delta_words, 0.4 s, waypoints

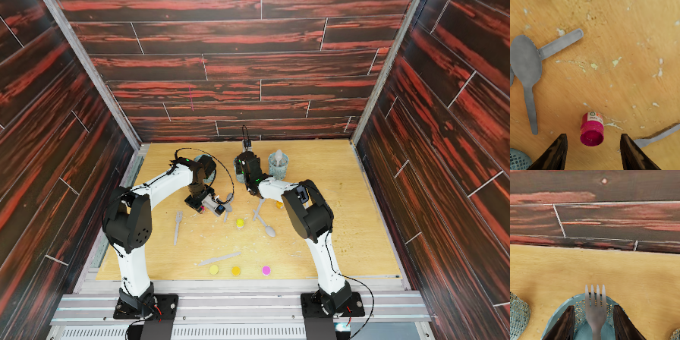R -55 747 665, -21 34 92, 98 7 20, 37. L -217 812 453, -1 100 -1, -55 -2 -84, 49. Camera 881, -1 78 62, 100 1 0

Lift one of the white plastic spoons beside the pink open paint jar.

R right 37 up 37 near 54 tipnear 11 ccw 4 tipright 5 open 1 L tipaway 0 open 1
